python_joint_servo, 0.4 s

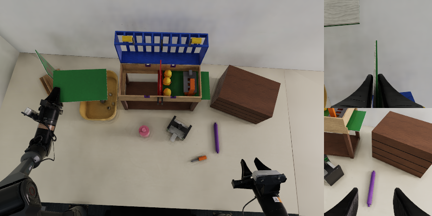R joints -47 45 -40 51 62 -69, 236 -319 274, 81 13 -57, 16 -99 -1, 39. L joints 24 107 -43 35 -65 -101, 465 382 225, 99 -11 4, -5 -9 99, 4. Camera 195 -3 1002, 28 -2 -96, 5 -100 3
right.servo_j([-0.823, 0.793, -0.699, 0.894, 1.078, -1.207])
right.gripper.move(0.039)
left.servo_j([0.414, 1.868, -0.759, 0.607, -1.139, -1.769])
left.gripper.move(0.004)

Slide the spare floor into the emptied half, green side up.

right.gripper.move(0.040)
left.servo_j([0.380, 2.030, -0.868, 0.628, -1.169, -1.806])
left.gripper.move(0.000)
